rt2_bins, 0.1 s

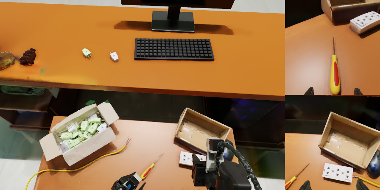R 357 -215 232, 73 3 -68, 4 -100 0, 57. L 289 -7 61, 67 -60 -44, -67 -74 0, 50. Camera 250 -20 850, 46 1 -89, 4 -100 1

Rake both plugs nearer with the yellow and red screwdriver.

0 128 128 129 128 127 130 95 131 124 124 128 128 128 119
